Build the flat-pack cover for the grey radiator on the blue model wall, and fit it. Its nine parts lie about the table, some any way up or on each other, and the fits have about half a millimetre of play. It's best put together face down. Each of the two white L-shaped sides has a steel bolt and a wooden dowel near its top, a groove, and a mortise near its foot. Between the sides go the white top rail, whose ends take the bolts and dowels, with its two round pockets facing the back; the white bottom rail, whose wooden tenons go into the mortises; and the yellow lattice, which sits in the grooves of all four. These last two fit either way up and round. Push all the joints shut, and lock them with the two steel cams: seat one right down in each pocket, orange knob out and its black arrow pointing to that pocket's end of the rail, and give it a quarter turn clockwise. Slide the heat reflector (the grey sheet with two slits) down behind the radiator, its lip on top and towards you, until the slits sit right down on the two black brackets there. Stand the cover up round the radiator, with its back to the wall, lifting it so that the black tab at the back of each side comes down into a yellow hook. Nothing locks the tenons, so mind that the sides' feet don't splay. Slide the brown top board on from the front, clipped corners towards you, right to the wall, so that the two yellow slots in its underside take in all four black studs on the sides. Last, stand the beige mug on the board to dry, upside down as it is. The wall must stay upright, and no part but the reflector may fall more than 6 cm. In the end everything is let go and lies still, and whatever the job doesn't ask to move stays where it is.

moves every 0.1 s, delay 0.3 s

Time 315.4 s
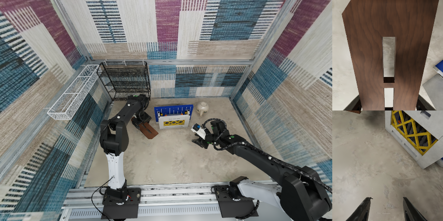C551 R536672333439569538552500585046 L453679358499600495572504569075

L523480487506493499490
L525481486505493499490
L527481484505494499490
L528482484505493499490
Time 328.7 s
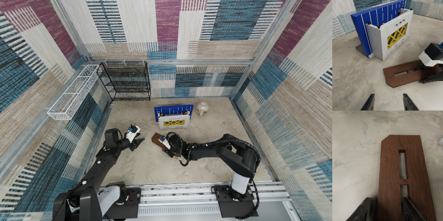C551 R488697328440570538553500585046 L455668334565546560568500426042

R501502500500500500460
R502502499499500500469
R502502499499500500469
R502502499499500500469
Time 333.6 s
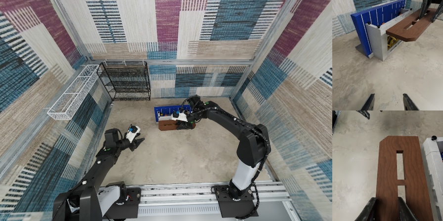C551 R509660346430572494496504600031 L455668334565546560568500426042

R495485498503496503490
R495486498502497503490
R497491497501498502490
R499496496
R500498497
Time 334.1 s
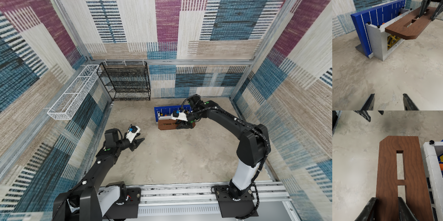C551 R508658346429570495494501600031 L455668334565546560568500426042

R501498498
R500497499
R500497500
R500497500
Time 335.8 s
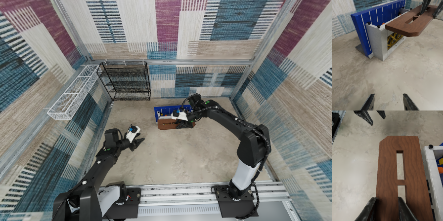C551 R508656346429570494492501600031 L455668334565546560568500426042

hold
R499502502
R499502504
R499503506
R498504508
R498507508
R498510509
R499514509497499499490
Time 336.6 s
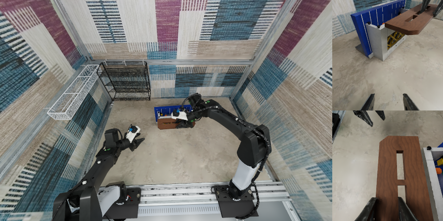C551 R507655346428569495493500600031 L455668334565546560568500426042

R499516510497499499490
R499519509496499499490
R499520507496499499490
R500518506496499499490
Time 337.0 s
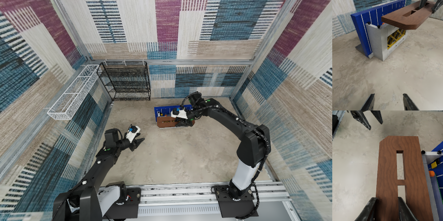C551 R506653348427568496492497600031 L455668334565546560568500426042

R500515505496499499490
R501514505496499499490
R501514504496500499490
R502516502496500499490
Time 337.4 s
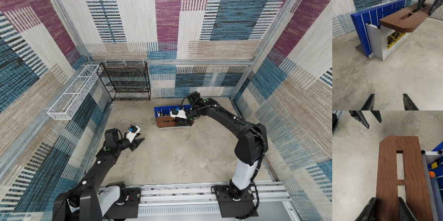C551 R506655349428569495491498600031 L455668334565546560568500426042

R502516502495500498490
R502515502496500498490
R501511501497500499490
R500503500
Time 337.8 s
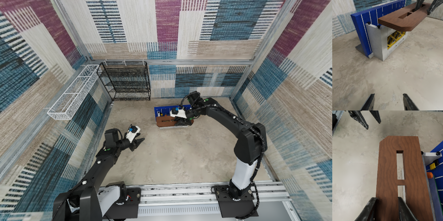C551 R506655350427568495491498600031 L455668334565546560568500426042

R500498499
R500498499
R500498499
hold
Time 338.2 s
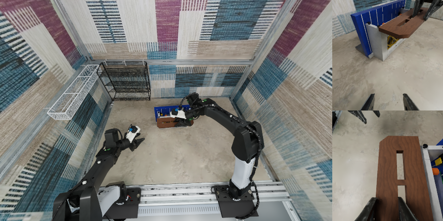C551 R506659350428569493491502600031 L455668334565546560568500426042

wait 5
R501499500
R502499501
R503498503
R504499503
R503499504500500500490
R502499504
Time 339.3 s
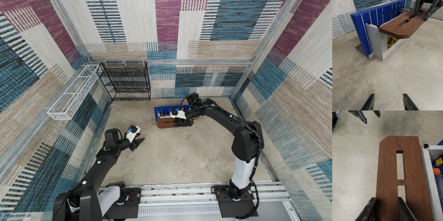C551 R506659350428569492491502600031 L455668334565546560568500426042

R501499504
R500499504
R499499505
R499500506
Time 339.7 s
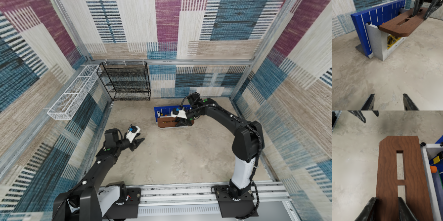C551 R507659351428569493492501600031 L455668334565546560568500426042

R499502507
R499504507
R499506506
R499508504497500498490
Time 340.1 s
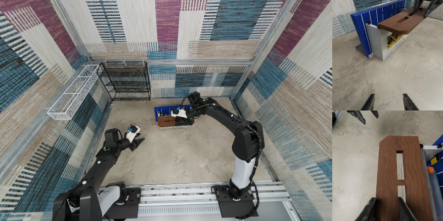C551 R507657352428569494492500600031 L455668334565546560568500426042

R499508503497499498490
R499509503
R499509503
R500510502
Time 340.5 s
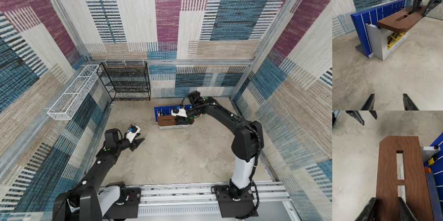C551 R507657352427569494492500600031 L455668334565546560568500426042

R500507501
R500506502
R500506502
R500506501
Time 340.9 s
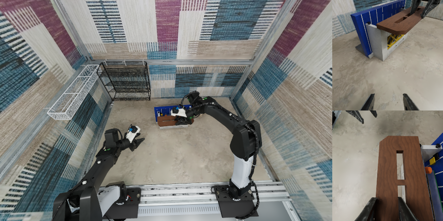C551 R507658353428569493491501600031 L455668334565546560568500426042

R500506501
R500506502
R500506501
R501505501
R501503500
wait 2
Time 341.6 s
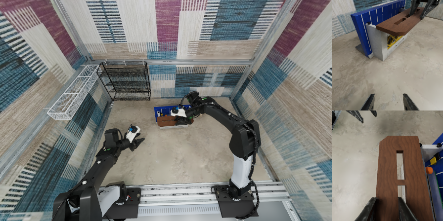C551 R507660353428569492490502600031 L455668334565546560568500426042

R500501500500501500508
R498501499
R498501499
R499501499
R499501499
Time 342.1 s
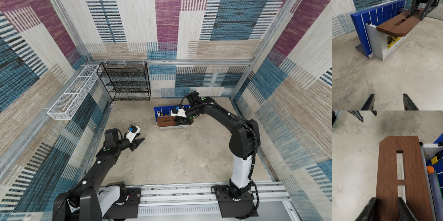C551 R507660353428569492490502600031 L455668334565546560568500426042

R499501500
R499501501
R501501502
R501501502
R500502502
R499501502
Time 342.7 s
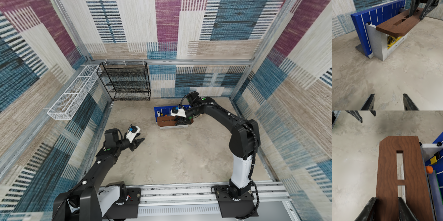C551 R507660354428569492491502600031 L455668334565546560568500426042

R497501502
R498501503501501500500
R500501504
R501502505
R502502505
R502502505
R503502506502500500500
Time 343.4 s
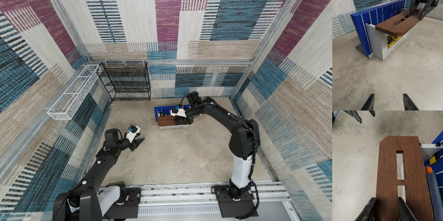C551 R507659354428569493492502600031 L455668334565546560568500426042

R503501506
R504502507
R503502507
R503501507
R503501508
R502501508
R501501508
R501501507
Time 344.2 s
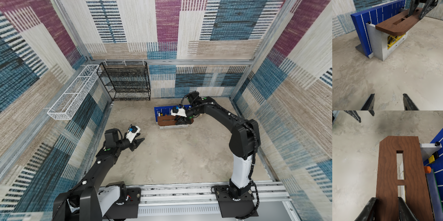C551 R507660354428569493492502600032 L455668334565546560568500426042

R500501506
R499501506
R499501506
R499501507
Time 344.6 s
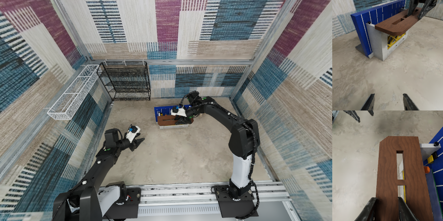C551 R507660355428569493492501600032 L455668334565546560568500426042

R500501507
R502501508
R502501508
R503500507
R503500506
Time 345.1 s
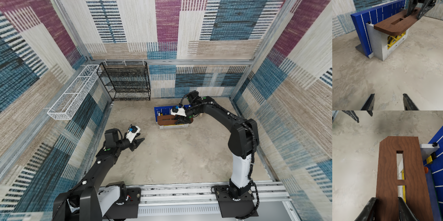C551 R507660356427569493492501600032 L455668334565546560568500426042

R503500504
R503500504
R503500504
R503500504
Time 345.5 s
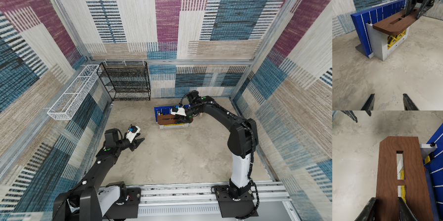C551 R507660357427568494492501600032 L455668334565546560568500426042

R503500503
R502500502
R502500502
hold
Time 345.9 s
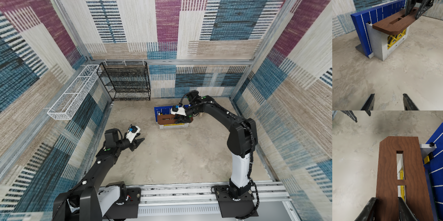C551 R507660357427568493491500600032 L455668334565546560568500426042

hold
hold
hold
R501501503
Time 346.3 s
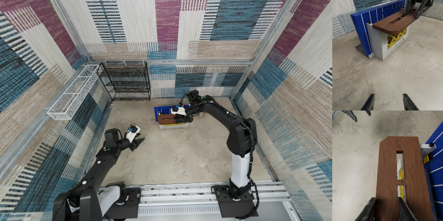C551 R507660357427568493491500600032 L455668334565546560568500426042

R500501505
R500501507
R500501508
R499501507499501500500
R499501507
R499501507
